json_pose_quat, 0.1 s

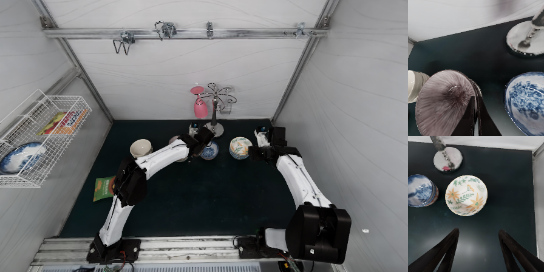R 369 -323 161, 59 8 -80, 12 -99 -1, 71. L 451 10 121, 68 24 -69, 6 -96 -27, 6. Camera -62 -61 798, 64 -1 -76, -1 -100 0
{"right": {"position": [0.369, -0.323, 0.161], "rotation": [0.024, -0.948, -0.057, -0.313], "gripper": 0.071}, "left": {"position": [0.451, 0.010, 0.121], "rotation": [0.140, -0.919, 0.021, -0.367], "gripper": 0.006}}

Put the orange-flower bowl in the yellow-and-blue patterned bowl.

{"right": {"rotation": [0.024, -0.947, -0.057, -0.314]}, "left": {"position": [0.449, 0.014, 0.110], "rotation": [0.161, -0.918, 0.029, -0.361], "gripper": 0.000}}
